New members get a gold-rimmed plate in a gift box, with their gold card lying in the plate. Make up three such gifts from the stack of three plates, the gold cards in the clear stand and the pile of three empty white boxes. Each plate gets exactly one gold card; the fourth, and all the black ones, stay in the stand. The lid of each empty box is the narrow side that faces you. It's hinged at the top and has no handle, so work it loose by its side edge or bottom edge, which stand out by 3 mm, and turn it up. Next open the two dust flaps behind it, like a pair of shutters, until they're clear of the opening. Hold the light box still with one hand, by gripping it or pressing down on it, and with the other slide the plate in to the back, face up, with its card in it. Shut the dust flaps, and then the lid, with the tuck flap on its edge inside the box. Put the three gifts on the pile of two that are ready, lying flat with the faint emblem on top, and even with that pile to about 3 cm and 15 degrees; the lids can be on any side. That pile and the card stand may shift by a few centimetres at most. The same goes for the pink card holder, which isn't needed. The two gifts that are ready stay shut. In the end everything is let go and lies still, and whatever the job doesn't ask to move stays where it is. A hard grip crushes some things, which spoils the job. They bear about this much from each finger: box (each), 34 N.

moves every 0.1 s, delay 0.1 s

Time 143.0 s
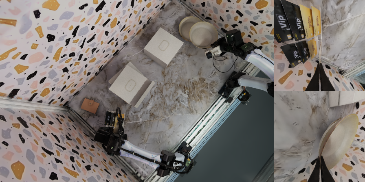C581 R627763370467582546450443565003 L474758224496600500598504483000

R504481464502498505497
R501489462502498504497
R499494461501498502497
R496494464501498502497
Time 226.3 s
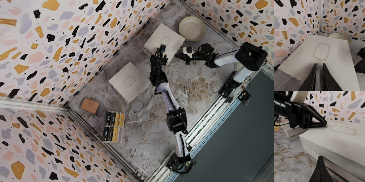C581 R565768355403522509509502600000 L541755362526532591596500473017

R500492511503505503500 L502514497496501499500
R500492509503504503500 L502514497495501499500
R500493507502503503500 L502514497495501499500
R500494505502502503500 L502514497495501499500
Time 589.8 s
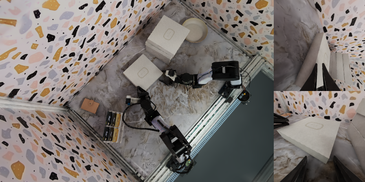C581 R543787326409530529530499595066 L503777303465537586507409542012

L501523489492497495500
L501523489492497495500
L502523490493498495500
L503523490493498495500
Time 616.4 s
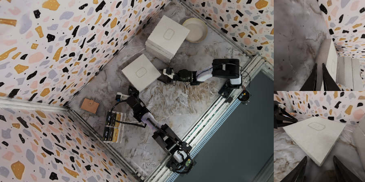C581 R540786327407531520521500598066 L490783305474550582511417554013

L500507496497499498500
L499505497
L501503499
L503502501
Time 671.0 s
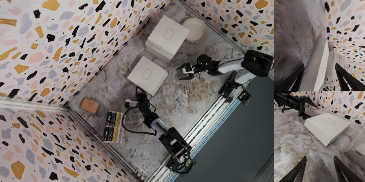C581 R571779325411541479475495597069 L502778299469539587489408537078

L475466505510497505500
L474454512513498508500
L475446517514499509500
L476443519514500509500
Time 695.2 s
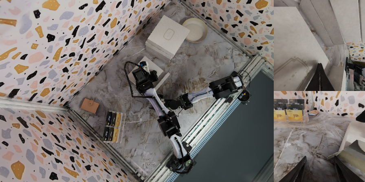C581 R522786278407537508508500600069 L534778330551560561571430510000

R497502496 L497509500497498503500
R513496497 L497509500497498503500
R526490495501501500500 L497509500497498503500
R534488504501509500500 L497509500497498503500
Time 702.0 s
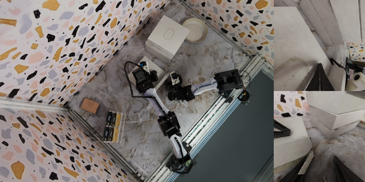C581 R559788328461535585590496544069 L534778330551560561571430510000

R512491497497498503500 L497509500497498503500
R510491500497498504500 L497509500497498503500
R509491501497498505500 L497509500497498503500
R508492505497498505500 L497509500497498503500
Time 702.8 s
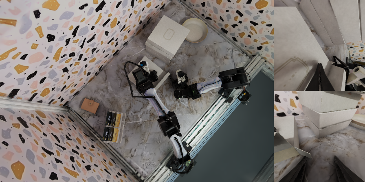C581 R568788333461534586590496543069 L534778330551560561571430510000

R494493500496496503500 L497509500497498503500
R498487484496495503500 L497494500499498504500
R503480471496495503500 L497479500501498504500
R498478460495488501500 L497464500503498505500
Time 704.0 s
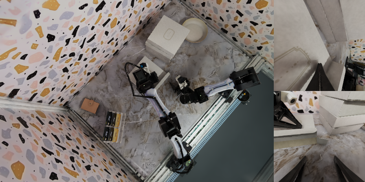C581 R565782318444541572577494564069 L534778326550566556571432519000

R493492489496494503500 L496429516519501507500
R493492490495495503500 L496429516519501507500
R494492491496496503500 L496432515518501506500
R491493484496491501500 L497433513518501506500
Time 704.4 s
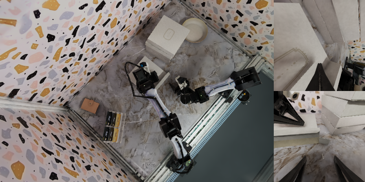C581 R564781316441542569575497566069 L533771328548565560573433515000

R489495479497487499500 L499443509515501504500
R487496477497485498500 L502458505511501502500
R490497484498489499500 L503476503506501499500
R491498486498491499500 L503488501504501498500
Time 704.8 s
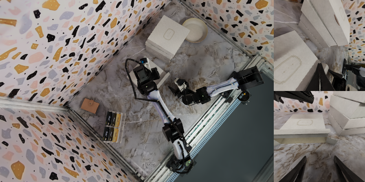C581 R560779310433545559566499575069 L532757330544560567576435508000

R492498487498492498500 L503491501503502498500
R493497487498492499500 L503492501503502499500
R492495488498492499500 L503492501503502499500
R492494489498493500500 L503493501503502499500
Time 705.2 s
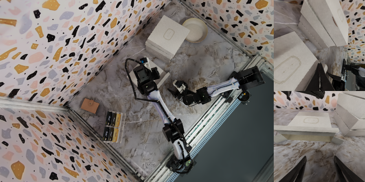C581 R559779307430548553560498580069 L533757330544559567576435507000

R492495489498494500500 L502493501502502499500
R491495489498494501500 L501494501
R491494490498495501500 L501496501
R492493493498496502500 L501501499
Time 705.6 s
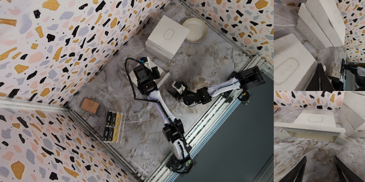C581 R558780305428550548555498584069 L533754331546557568575434504000

R493493495499498502500 L501504498
R493492497499499503500 L500504498
R494492497 L501504498
R494492497499500503500 L501504498
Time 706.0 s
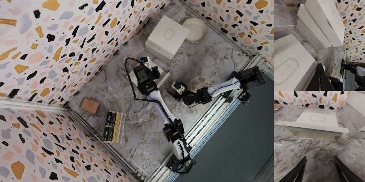C581 R558780304427550547553497585069 L533754331546557568575434504000

R494493498 L500504499
R495494498 L500503499
R496496499 L500503499
R499498500 L500503500
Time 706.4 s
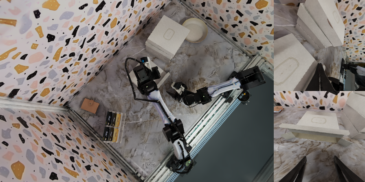C581 R556778304426549547553499585069 L533754331546557568575434504000

L500503500
L500503500
L500503500
L500502500
L500503500
L499503500
L499502500
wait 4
R510499510502498496460 L494502486498501503514
R520499521505495492460 L489503472496502506514
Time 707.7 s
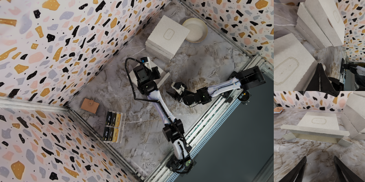C581 R556777303426548546553500585052 L534755330546557567575434504003

R530500529507493488470 L486503460494503508511
R526508526507495488491 L485495466496502508500
R527513524508493485495 L479489466496502511500
R530517524508491483500 L478490464495504513500
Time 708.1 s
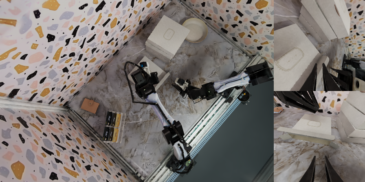C581 R562773310425549545549493587023 L530757321546563562578438506013

R537516532509491481500 L476494459492505514500
R529513524507493485500 L479492468494503512500
R528514521507492484500 L477490467494504513500
R531517522508490482500 L477490464493505513500
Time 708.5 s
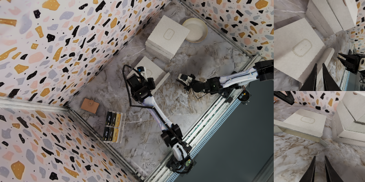C581 R569772318428553545542483589023 L524759311542572556584446507013

R538517530509490480500 L473490459492505515500
R530516521507492484500 L478491466494504512500
R529516519506491483500 L478494464492504512500
R531519520506490481500 L478493463492505513500
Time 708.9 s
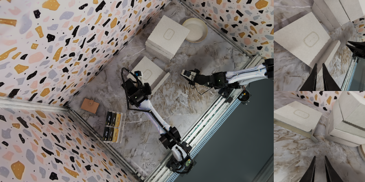C581 R576770326431557545535472590023 L517759302537579549589454506013

R538519528507490480500 L474491459491506515500
R531518519506491483500 L479492466493504512500
R530519516505490482500 L478491464492504512500
R531520518506489481500 L477491462491505513500
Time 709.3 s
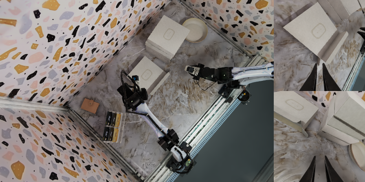C581 R584770335435560545526462589023 L510759293531585542593464505013

R536519526506489480500 L474491457490506515500
R529518516504491483500 L478491465492504512500
R527519514504489483500 L478492462492504512500
R528520515504488481500 L478492461491505513500
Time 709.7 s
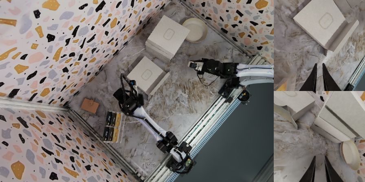C581 R591769343439564547517453587023 L503759284524591535596474502013

R533518524505489481500 L474491456490506514500
R526517514503490484500 L480492463491504511500
R523516512502488484500 L479494462490504511500
R524515515503487484500 L478495461489505512500
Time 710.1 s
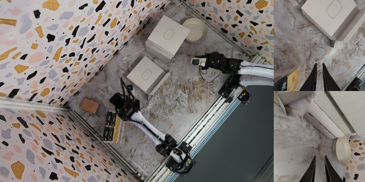C581 R599770352445568549506445583023 L496759275516595528599484499013

R528512524504488483500 L475494456489505514500
R519508515502489487500 L480493463491504511500
R515505514502488487500 L478494461490504511500
R516505517503487487500 L476495462490505512500
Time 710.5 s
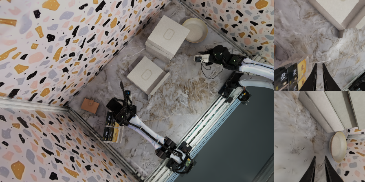C581 R607770360451572550493440580023 L489758265507598521600494496013

R522506524504488485500 L472496458488505513500
R516509515501490488500 L478495465490503511500
R516509515501488487500 L473497469491503511500
R518508519502487486500 L470500471490504511500
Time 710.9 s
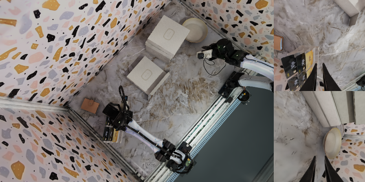C581 R612769368456573552482436575023 L482759256499599513600502492013

R522508525503488485500 L467502472490504510500
R521509526503487485500 L470511477491502507500
R517512523502487486500 L476520485492501503500
R514513521501488488500 L485529491492501499500
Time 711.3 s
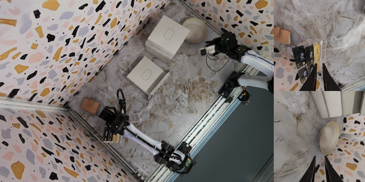C581 R620769379463575555468434568023 L474759251491599509599510488013

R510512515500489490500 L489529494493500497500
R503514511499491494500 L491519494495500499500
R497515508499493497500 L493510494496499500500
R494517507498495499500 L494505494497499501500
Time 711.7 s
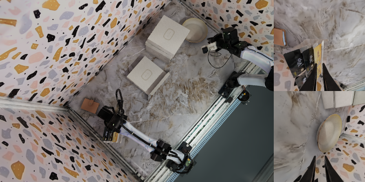C581 R623771384466577554458436564023 L473765251494600506599507486013

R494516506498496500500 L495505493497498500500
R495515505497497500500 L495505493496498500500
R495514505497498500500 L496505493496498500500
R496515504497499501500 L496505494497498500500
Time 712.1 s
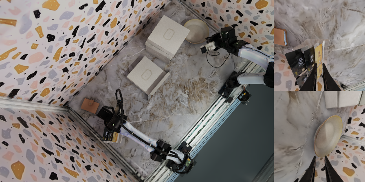C581 R622774386466577554456436563023 L472765251492600505599509486013

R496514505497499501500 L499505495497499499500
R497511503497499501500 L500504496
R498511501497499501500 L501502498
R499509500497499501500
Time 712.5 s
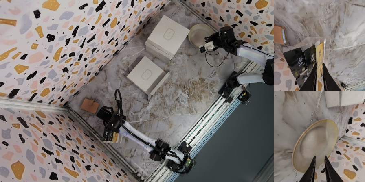C581 R621775387465577554456436563023 L471766249493600503599508487013

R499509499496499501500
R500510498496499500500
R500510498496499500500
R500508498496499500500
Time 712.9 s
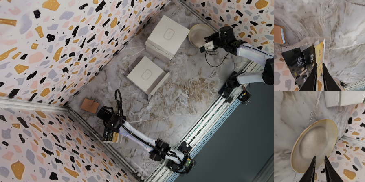C581 R621776388465577553456436563023 L471766249493600502599507487013

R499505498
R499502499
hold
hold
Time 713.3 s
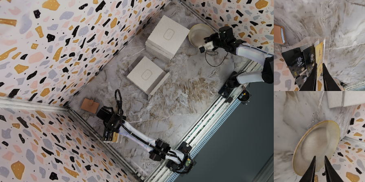C581 R621777387464578552456437564023 L471766249493600502599507487013

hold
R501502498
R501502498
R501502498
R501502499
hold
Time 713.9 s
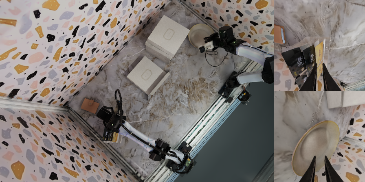C581 R621777387464578551456437564023 L471766249493600502599507487013

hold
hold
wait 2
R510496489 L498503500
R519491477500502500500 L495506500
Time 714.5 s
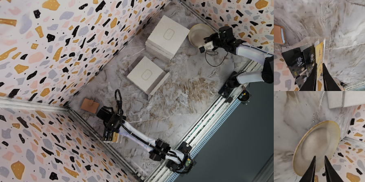C581 R621777387465578551455438565023 L471766249493600502599507487013

R524489470 L493508500500501499500
R528492463 L491511499
R529499462497502499500 L491513498
R527505462496501498500 L493513498499502498500
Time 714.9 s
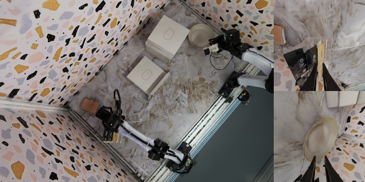C581 R629771379465576555459435563023 L469768249493600502599507487013

R514515477496500498500 L495509500
R503523490496499498500 L497506501
R497527499496499499500 L500504499
R495521503 L500503499
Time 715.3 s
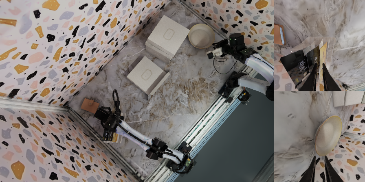C581 R632775374468579552457439567023 L468770249494600502599507486013

R495509504 L500507499499501498500
R495502504503499502500 L501510499499500497500
R497501501 L501512499499500496500
R498503499 L501511499499500496500
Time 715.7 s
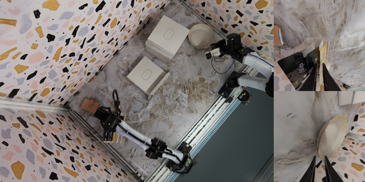C581 R631777376467579552458438566023 L468772249495600501599505486013

R498503498 L501510500499500496500
R498503498 L501510500499500497500
R498503498 L501508500
R499502499 L500506500
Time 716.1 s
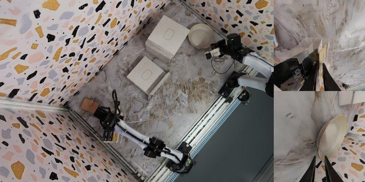C581 R631777376467578553458438566023 L468774249498600500599502486013

L500505500
L500505500
L500505500
L500505500
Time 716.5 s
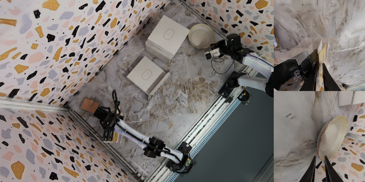C581 R631777376466578553458437566023 L468774249498600500599502486013

L500505500
L500505500
L500504500
L499502501
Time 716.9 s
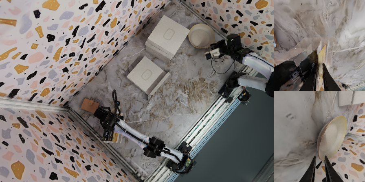C581 R631777376466578553458437566023 L468775249499600499599501486013

hold
hold
hold
hold
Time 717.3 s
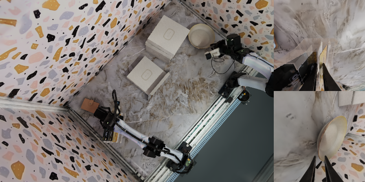C581 R631777376466578553458437566023 L468776249498600500599502486013

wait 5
R499504500499501500500 L503496500
R497507500 L506494499
R497507501 L510493499
R498504501 L514492498
R497504505 L510486500
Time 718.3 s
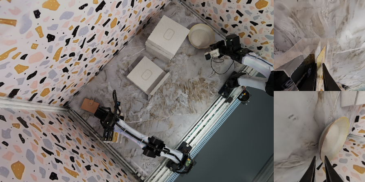C581 R631779375466579551457439566023 L470779248501600498599498486013

R496506507 L506480501502500503500
R495509508 L505481501
R495508508 L505483501
R495506508 L505483501
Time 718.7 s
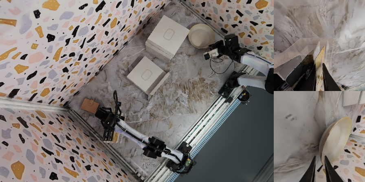C581 R630782376467579551457439567023 L470778248501600498599499486013

R495505509 L505483501
R495505508 L504485500
R495506508 L504490500
R497503507 L503497500
